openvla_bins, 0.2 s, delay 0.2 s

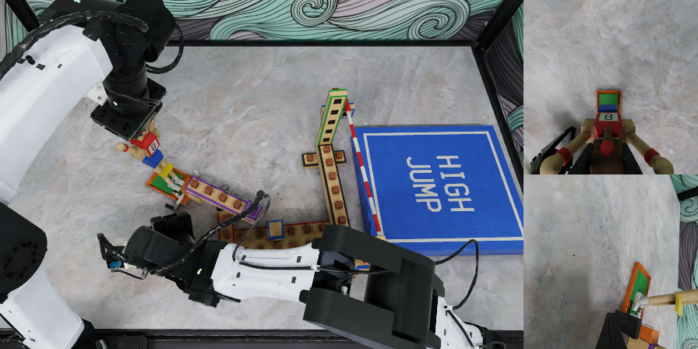R -192 96 717, -46 -29 84, -5 -93 -35, 0. L -217 -81 625, -22 33 92, 45 -80 40, 26. Camera 717, 0 -45 -89

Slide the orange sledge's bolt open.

128 128 128 128 128 128 0 128 129 128 128 128 128 35
